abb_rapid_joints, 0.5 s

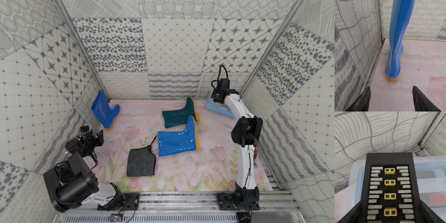R joints 2 140 135 -41 22 23, 634 -347 150, 63 -36 -69, -49 -87 0, 77. L joints 43 88 26 43 36 12, 338 495 128, 96 10 -27, 10 -99 1, 61. Camera -43 64 801, 63 -1 -77, 0 -100 1
T_ROB_R: MoveAbsJ [2.1,140.4,135.0,-41.3,22.2,22.7], vmax, fine, tool0;
T_ROB_R: g_MoveTo 77.0;
T_ROB_L: MoveAbsJ [43.3,88.1,25.6,42.8,36.0,12.1], vmax, fine, tool0;
T_ROB_L: g_MoveTo 61.0;

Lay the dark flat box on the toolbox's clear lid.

T_ROB_R: MoveAbsJ [1.5,141.4,133.1,-36.5,19.3,21.8], vmax, fine, tool0;
T_ROB_R: g_MoveTo 35.7;
T_ROB_L: g_MoveTo 62.4;
